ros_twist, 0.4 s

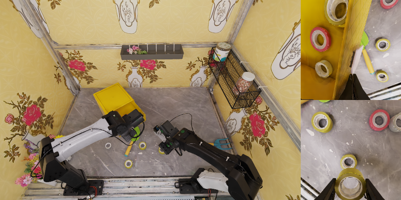R 192 -140 93, 25 22 -94, 68 -73 1, 47. L 239 73 184, 41 6 -91, -63 -70 -33, 0. Camera -131 -62 885, 65 0 -76, -1 -100 -2

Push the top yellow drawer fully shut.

right_twist: {linear: {x: 0.000, y: 0.001, z: 0.001}, angular: {x: -0.01, y: 0.00, z: 0.00}}
right_gripper: {position: 0.043}
left_twist: {linear: {x: 0.112, y: 0.076, z: 0.002}, angular: {x: 0.00, y: 0.00, z: 0.00}}
left_gripper: {position: 0.000}
